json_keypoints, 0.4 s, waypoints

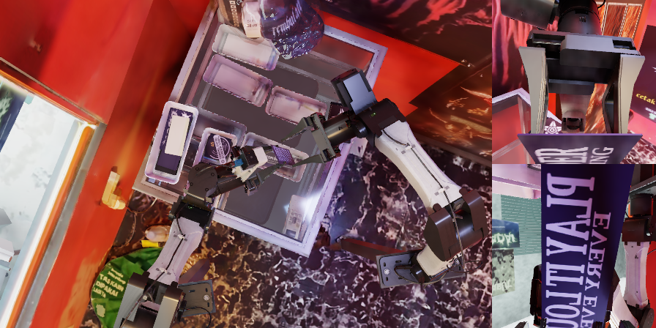R 305 -19 200, -25 90 -36, -96 -27 1, 57. L 299 15 206, 25 -96 -9, -96 -26 10, 37. Camera 188 96 1333, 9 -1 -100, -14 -99 0
{"right": {"points": [336.0, -127.0, 243.7, 342.7, -8.9, 200.1, 268.2, -29.8, 200.6]}, "left": {"points": [268.2, 130.1, 216.9, 271.4, 7.1, 208.6, 326.0, 22.0, 203.0]}}

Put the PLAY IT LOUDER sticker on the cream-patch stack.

{"right": {"points": [323.4, -162.9, 272.4, 338.3, -49.9, 218.0, 270.6, -80.4, 192.8]}, "left": {"points": [270.4, 165.2, 265.1, 290.4, 52.4, 220.4, 337.3, 77.2, 211.2]}}
